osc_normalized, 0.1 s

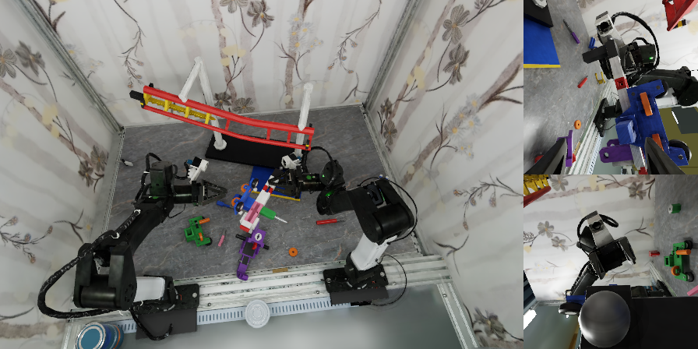R 277 -64 202, 6 100 5, -10 6 -99, 19. L 260 95 204, 0 -99 -16, -31 -16 94, 67. Camera -129 -4 961, 50 -3 -86, -10 -99 -2

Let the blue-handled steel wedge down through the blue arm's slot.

[0.000, 0.000, 0.000, 0.000, 0.000, 0.000, 0.92, 0.021, 0.022, -0.037, 0.028, -0.092, -0.060, -0.23]
